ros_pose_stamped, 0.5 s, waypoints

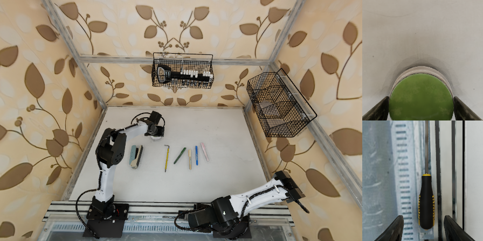R -33 -130 63, 1 35 -94, 100 -5 0, 54. L 478 120 30, 43 -3 -90, -4 -100 1, 83. Camera -122 -59 902, 63 0 -77, 2 -100 1
right_pose: {position: {x: -0.0329, y: -0.1297, z: 0.0628}, orientation: {x: -0.714, y: -0.678, z: -0.127, w: 0.123}}
right_gripper: {position: 0.0545}
left_pose: {position: {x: 0.4777, y: 0.1202, z: 0.0300}, orientation: {x: 0.975, y: -0.019, z: 0.220, w: 0.012}}
left_gripper: {position: 0.0834}

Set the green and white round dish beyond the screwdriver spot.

right_pose: {position: {x: -0.0324, y: -0.1314, z: 0.0609}, orientation: {x: -0.713, y: -0.678, z: -0.127, w: 0.124}}
right_gripper: {position: 0.0555}
left_pose: {position: {x: 0.4766, y: 0.1257, z: 0.0238}, orientation: {x: 0.976, y: -0.013, z: 0.216, w: 0.002}}
left_gripper: {position: 0.0430}
